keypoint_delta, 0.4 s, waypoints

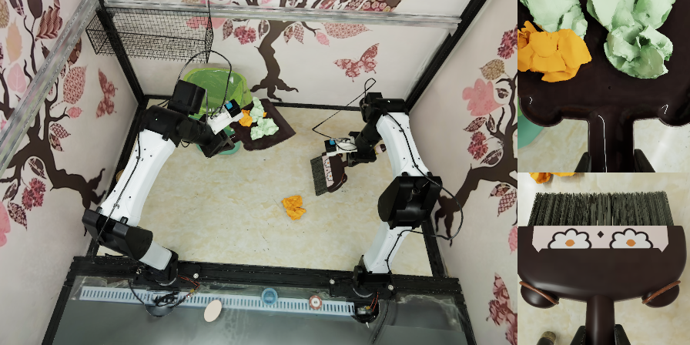R 315 796 513, -13 99 -1, -4 1 100, 21. L -75 668 490, 56 77 32, 50 0 -86, 29. Camera 983, 2 86 51, 100 -2 0

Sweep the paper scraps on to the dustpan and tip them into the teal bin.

R483495454517503525526503482 L497500527457505561477504503
